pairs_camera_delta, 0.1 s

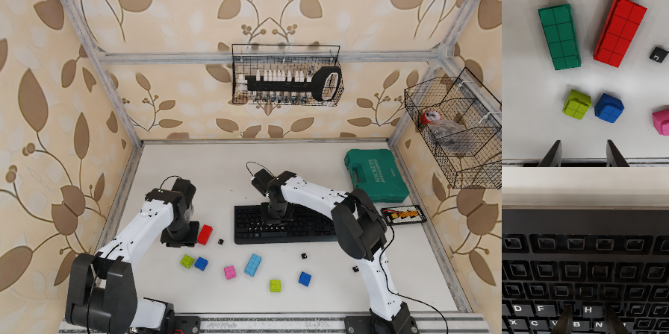R 84 197 968, -2 60 80, 100 -1 3, 26. L -200 239 840, 1 64 77, 100 -1 -1, 36. Camera 905, -1 -63 -78

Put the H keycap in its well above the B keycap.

R: position x=+2 y=-8 z=-11 rotation rx=+0.1 ry=+0.6 rz=-0.4 grip=-1 | L: position x=+0 y=+0 z=+0 rotation rx=+0.0 ry=-0.1 rz=+0.0 grip=-1
